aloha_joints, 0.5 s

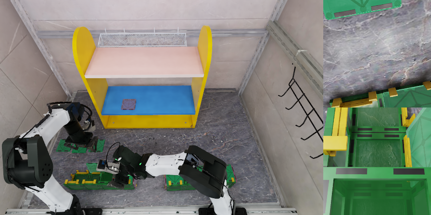R joints 66 113 67 1 -18 -16, 158 176 77, 0 74 -67, 100 0 0, 81. L joints 3 100 74 -74 2 13, 271 309 113, -15 -7 -99, -17 -98 9, 93. Camera -123 -52 888, 64 0 -77, -1 -100 -1
[0.051, 1.740, 1.300, -1.296, 0.039, 0.228, 1.00, 1.151, 1.980, 1.170, 0.016, -0.312, -0.281, 0.87]

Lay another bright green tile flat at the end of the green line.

[0.019, 1.633, 1.245, -1.353, 0.093, 1.245, 1.00, 1.151, 1.980, 1.170, 0.016, -0.312, -0.281, 0.73]
